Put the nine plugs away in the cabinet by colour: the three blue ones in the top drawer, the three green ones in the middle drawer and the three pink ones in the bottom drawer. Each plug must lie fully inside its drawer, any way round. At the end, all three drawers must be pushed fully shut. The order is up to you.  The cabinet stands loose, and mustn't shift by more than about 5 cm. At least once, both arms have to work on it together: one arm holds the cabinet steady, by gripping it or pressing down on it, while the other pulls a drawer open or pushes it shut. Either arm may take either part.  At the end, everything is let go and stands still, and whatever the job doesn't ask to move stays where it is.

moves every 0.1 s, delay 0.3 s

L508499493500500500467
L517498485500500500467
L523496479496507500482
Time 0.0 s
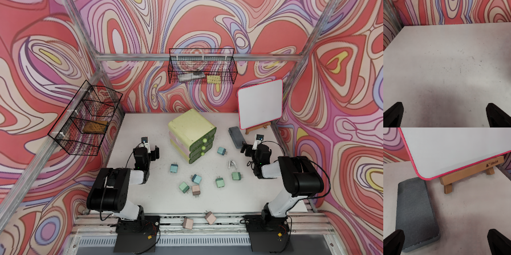C550 R593703391510536593599504488094 L436702383485541590599510512095

L523493477493512501500
L520493478489517501500
L524501476485521503500
L528507474482524504500
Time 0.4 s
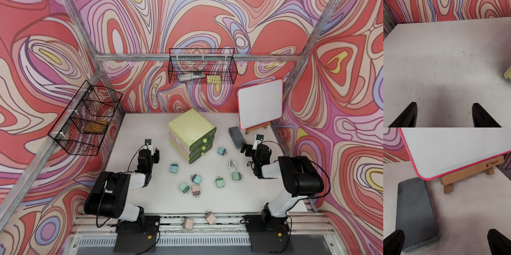C550 R593703391510536593599504488094 L442701379489543590599511507063

L529505475482525505500
L529502474483526505500
L530501473484527505500
L531501472484528506500
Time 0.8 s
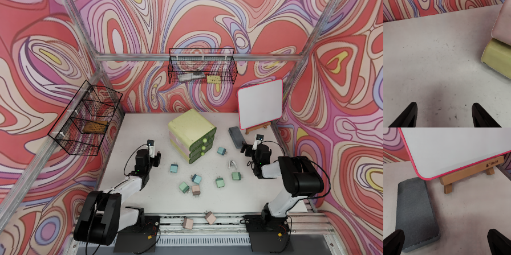C550 R593703391510536593599504488094 L448699372503553585599512489062

L532500471484528506500
L532498471485528507500
L532497469487528507500
L531497468488528507500
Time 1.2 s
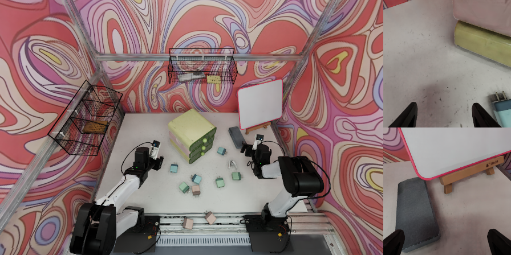C550 R593703391510536593599504488094 L455700365518566573593513465062

L530496468488528507500
L530495469489528508500
L530495470489528508500
L529499469489528509500
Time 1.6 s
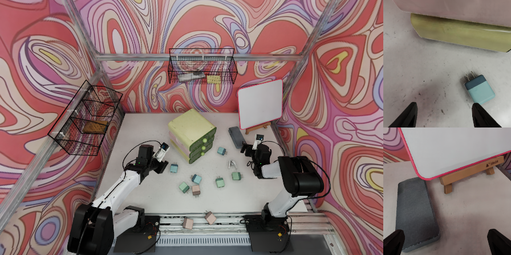C550 R593703391510536593599504488094 L463699359529575559581514443062

L528500468489527509500
L528500468490527509500
L529499469491527508500
L529500471492527509500
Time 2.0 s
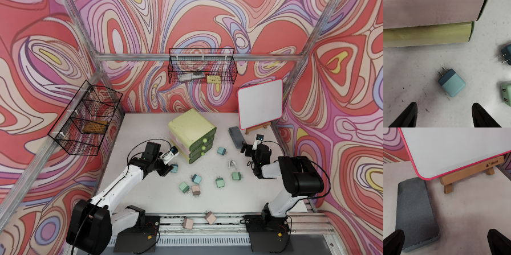C550 R593703391510536593599504488094 L473698351536583543562513423062

L529500472492527509500
L530501474493526509500
L529502476494526509500
L529505479495526509500
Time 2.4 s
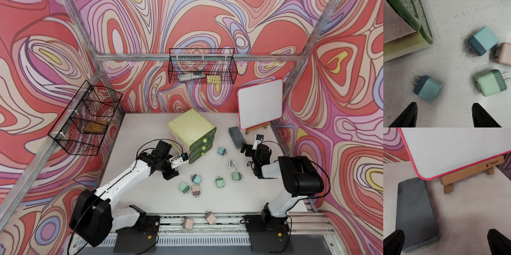C550 R593703391510536593599504488094 L483698342537590524534511407062

L528508483496526510500
L528512490496526510500
L527515495497526510500
L523517500498525509500
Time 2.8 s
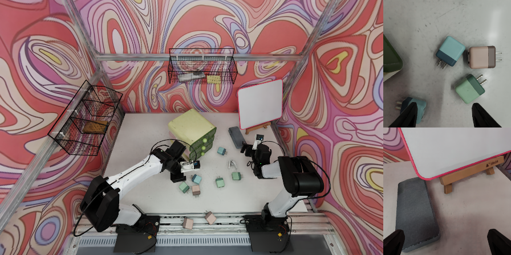C550 R593703391510536593599504488094 L493699336534593511510508401062

L518516501498523508500
L513513501498520506500
L507507500499514504500
L502506500499512504500
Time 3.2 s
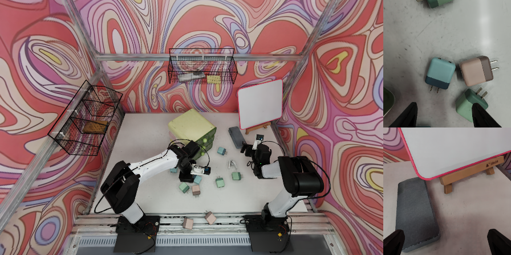C550 R593703391510536593599504488094 L504705335525597499482504402062

L500506501499511504500
L500508503498510504500
L498508502498509504500
L498507502498509503500
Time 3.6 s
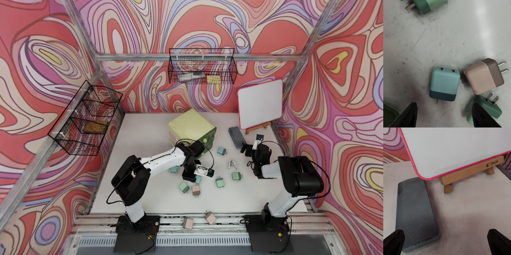C550 R593703391510536593599504488094 L507708336522598496468504405062

L498506502498508503500
L498506503498508503500
L497505502498506503500
L495503500498504503500
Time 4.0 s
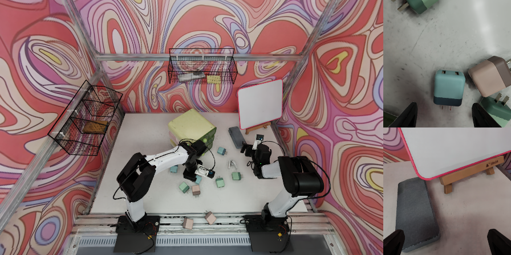C550 R593703391510536593599504488094 L508711338519598495460503408062

L495501499497502503500
L495500499497501502500
L495500499497501502500
L494501498497501502500
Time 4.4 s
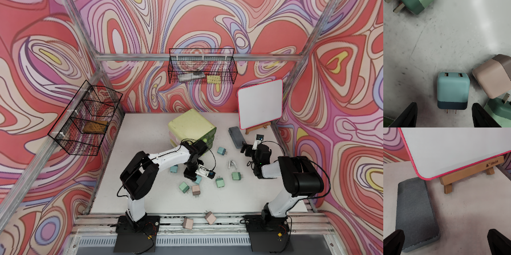C550 R593703391510536593599504488094 L508712339518598495456503410062

L496500498497501502500
L498500497
L499500498
L499500498
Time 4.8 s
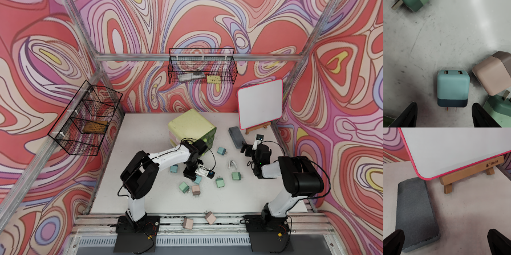C550 R593703391510536593599504488094 L507712339517598494455502411062

hold
hold
hold
hold
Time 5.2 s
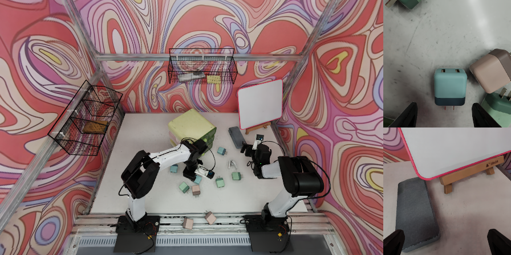C550 R593703391510536593599504488094 L507712339515599492454500411062

L502503499500499499490
L503506498500499499490
L503511497500500499494
L502514495
L502516495
L502515495
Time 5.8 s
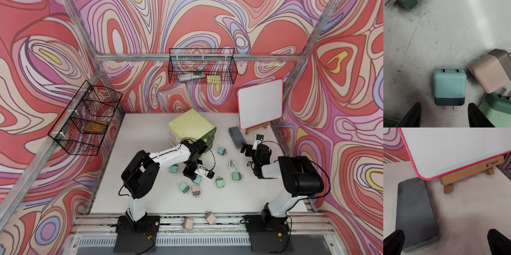C550 R593703391510536593599504488094 L507712339516598492454500411053

L503514495
L503513495500500498500
L503513495
L503511496
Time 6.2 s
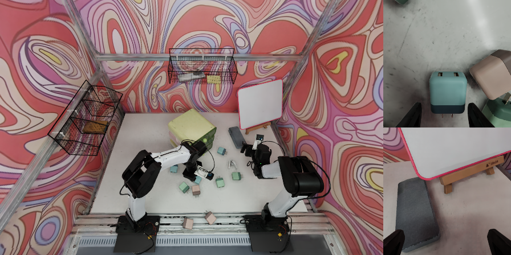C550 R593703391510536593599504488094 L506716338515598492454500411053

L504508496
L504506497
L503505496
L501505496
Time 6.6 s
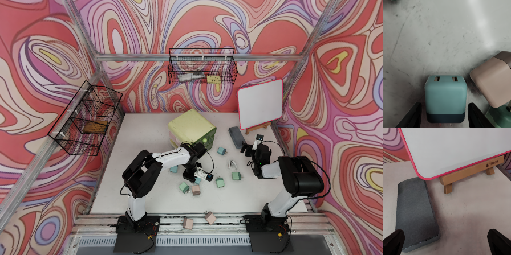C550 R593703391510536593599504488094 L506718338516598491454500411053

L501505495
L501504496
L502502497
hold
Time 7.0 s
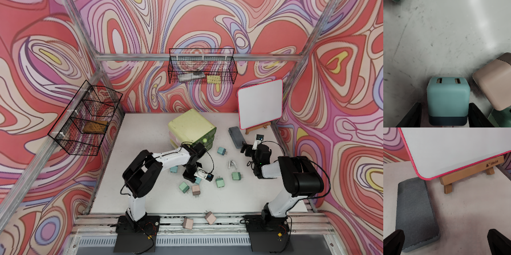C550 R593703391510536593599504488094 L506719338517598492454501411053

hold
hold
hold
R500500500500500500460 L499500500499500500476
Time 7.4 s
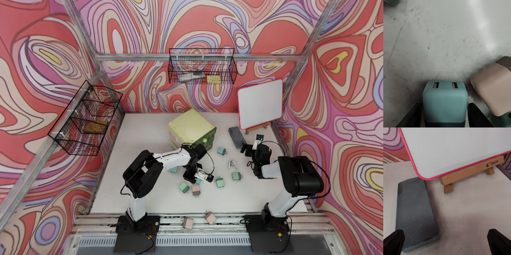C550 R593703391510536593599504488094 L507720337517598492454500411053

R500500500500500500460 L499500500499500500476
R500500500500500500474 L499500500500500500487
R500500500500500500495 L500500500500500500488
L500500500500500500488
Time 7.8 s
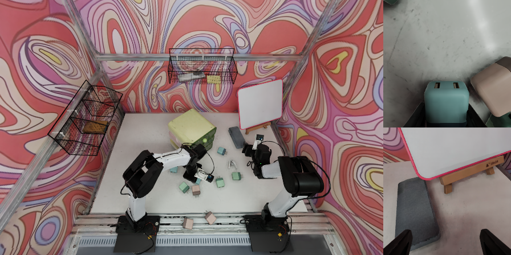C550 R593703391510536593599504488066 L507720337517598492455500411041

L500500500500500500488
hold
hold
L502490499500495501490
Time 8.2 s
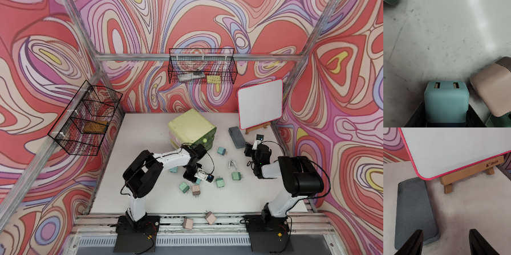C550 R593703391510536593599504488051 L507720337517598492455500411041

L503481498499489501490
L503469496499482501490
L504459496500477501490
R491495495500498500500 L501450496502473500490
R483491490501496500500 L497447496503471500490
R471484484502490499500 L490452495502472500490
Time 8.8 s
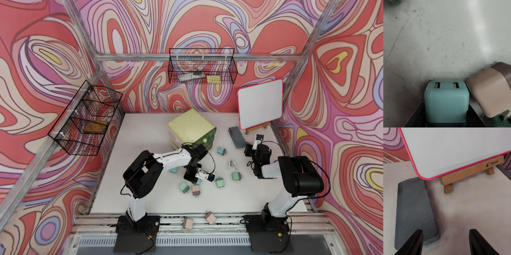C550 R593703391510536593599504488051 L507719336516598490461497408041

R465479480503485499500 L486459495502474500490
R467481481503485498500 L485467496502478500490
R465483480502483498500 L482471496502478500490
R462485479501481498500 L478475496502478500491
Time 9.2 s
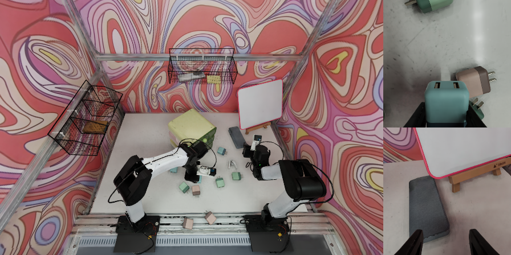C550 R588702389506536593600504492051 L508707333518598493485496401041

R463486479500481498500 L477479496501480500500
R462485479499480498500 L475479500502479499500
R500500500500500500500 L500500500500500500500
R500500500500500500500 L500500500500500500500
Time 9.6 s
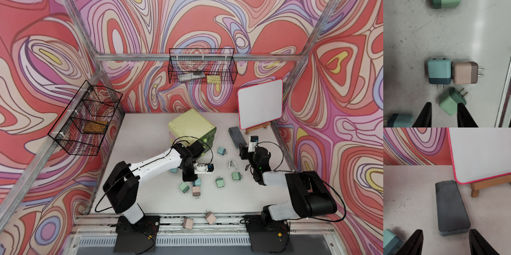C550 R577694383490531595599504510051 L504699330520598496507494400029

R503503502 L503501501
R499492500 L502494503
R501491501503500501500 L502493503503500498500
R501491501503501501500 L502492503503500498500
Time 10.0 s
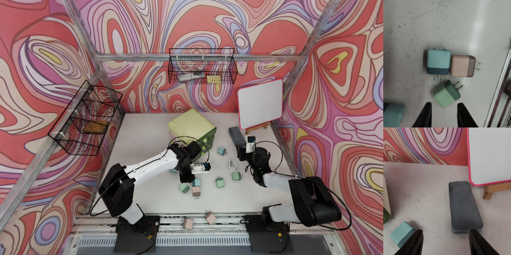C550 R572693381482532593598503518051 L501699329520598495515492401029

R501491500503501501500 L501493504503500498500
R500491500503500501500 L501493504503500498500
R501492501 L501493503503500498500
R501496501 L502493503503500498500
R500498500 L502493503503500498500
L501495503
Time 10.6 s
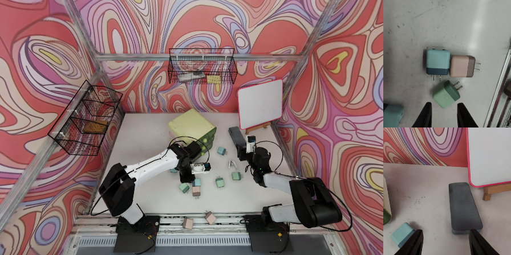C550 R572691381482531593598503518051 L501699329519598494515491402029

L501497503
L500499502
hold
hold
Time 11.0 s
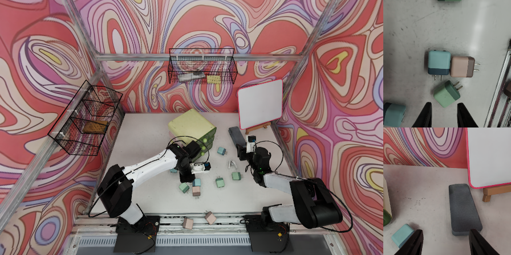C550 R572691381482530594598503518051 L501698329521598496515493401029

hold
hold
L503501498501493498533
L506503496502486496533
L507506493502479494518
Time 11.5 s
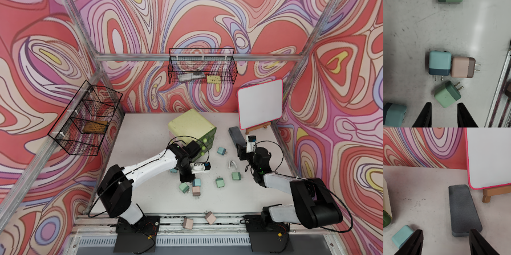C550 R572690381482529594598503517051 L501698329521598496515493401029

L507510492502475494500
L507510494502472494500
L509510497503470493500
L509509498504469493500
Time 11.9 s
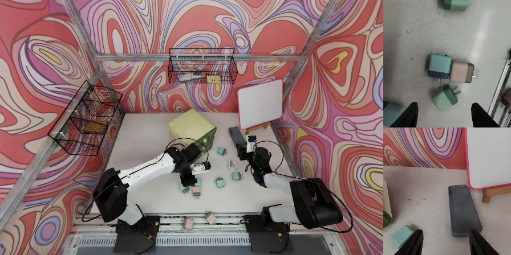C550 R572690381482529594598503517051 L503697328525597501523495403061

L509509498504469494500
R492497494 L508508499504468495500
R485494488 L508508500504467496500
R475492481500498499500 L505508500503468497500
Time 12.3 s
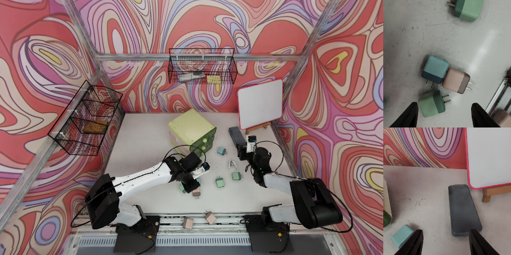C550 R572691381482530594598503517051 L505699325530595513548496412061

R469495477498497499500 L503508500503469498500
R475501480496498498500 L500508501502474499500
R475504482495493497500 L499510500502473500500
R473504484495487496500 L499512499502471501500
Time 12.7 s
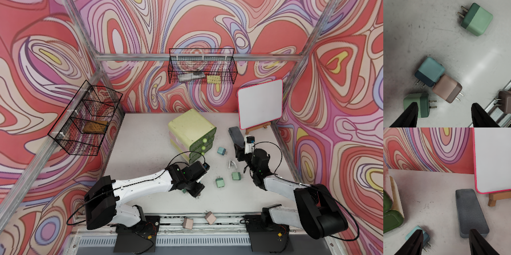C550 R566686377478525594598503522051 L509700323529593523569496428061

R467498484494481494500 L500514497501469503500
R462491484494476493500 L500513496500468503500
R460482486492474492500 L499510498500467504500
R461478487491473491500 L497510497499466504500
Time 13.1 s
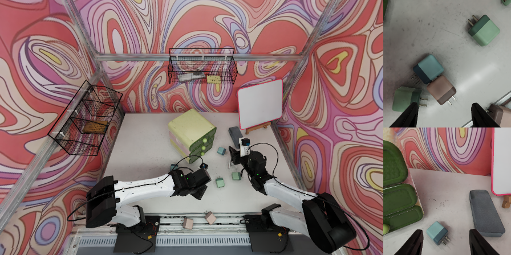C550 R557684371470527592595503530051 L511700321525592531584496446061

R460482485489474488500 L494513498498466505500
R462489482487475487500 L490516498498468506500
R471500483488481489500 L488515499499475506500
R475508486490488491500 L487514501499481506500
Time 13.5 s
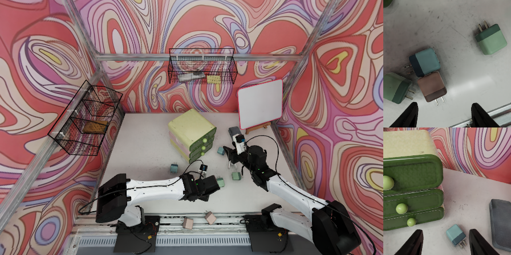C550 R548677369454530584588501548051 L514701319517592535594495467061

R477514487492493493500 L487513502500486506500
R476509490494496494500 L489513503500488506500
R481500496497499496500 L490513503500490506500
R486495501 L490512503500492506500
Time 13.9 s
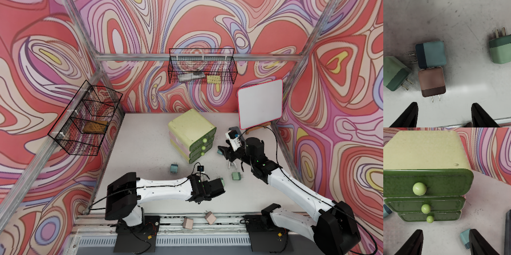C550 R538671365441540570576500564051 L514704318508593535600494493061

R490496502 L490511503500493506500
R491498502 L491510502500494506500
R491498501 L491510502500495506500
R490496501 L490511502500495507500
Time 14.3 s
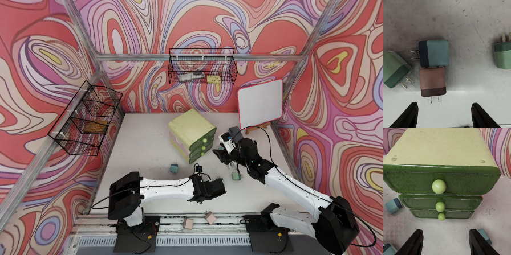C550 R532672362439544566573499568051 L513705319505594535600494501061

R489496501 L490511503500495507500
R492497502 L490511503500496507500
R495498503 L490510502500497507500
R498498503 L490509502501497506500
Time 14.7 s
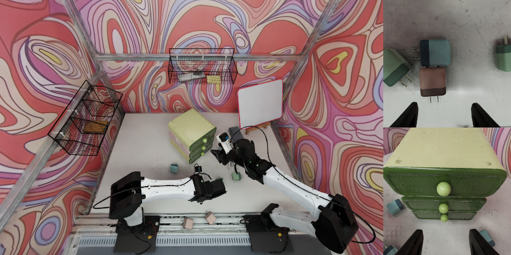C550 R529672361440544567574499567051 L513706319504594534600494505061

R497498503 L490509503501498506500
R497498503 L490509503501498507500
R497498502 L490508502501498506500
R497499502 L492505502500499505500
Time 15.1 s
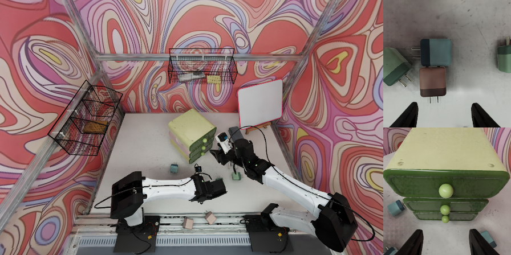C550 R528672361440544567574499567051 L513706319504594534600494506061

R499500500 L495501502
L497500501
hold
hold
